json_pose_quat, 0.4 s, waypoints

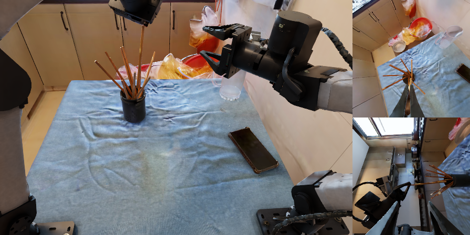R 305 -97 316, 71 70 -2, -2 0 -100, 56. L 375 47 334, 64 -17 -75, -44 -88 -17, 5. Camera -195 26 544, 73 -9 -68, -8 -100 4
{"right": {"position": [0.305, -0.097, 0.316], "rotation": [0.649, -0.656, 0.278, -0.267], "gripper": 0.056}, "left": {"position": [0.375, 0.047, 0.334], "rotation": [0.001, 0.903, -0.242, 0.354], "gripper": 0.005}}

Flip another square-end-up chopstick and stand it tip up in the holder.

{"right": {"rotation": [0.649, -0.656, 0.279, -0.267]}, "left": {"position": [0.376, 0.049, 0.327], "rotation": [-0.005, 0.905, -0.245, 0.347], "gripper": 0.000}}
